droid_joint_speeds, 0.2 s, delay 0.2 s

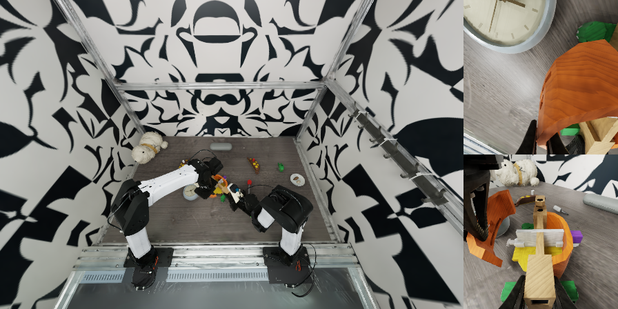R joints 40 107 16 76 -6 -2, 281 -42 58, 66 70 -27, 73 -69 0, 26. L joints -43 109 86 -63 1 -96, 262 56 83, 0 -3 -100, 81 -59 1, 9. Camera -54 -57 801, 63 -1 -78, -1 -100 1

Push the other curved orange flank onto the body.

[0.00, 0.00, 0.00, 0.00, 0.00, 0.00, 1.00, 0.09, 0.07, 0.02, -0.02, 0.23, 0.04, 1.00]
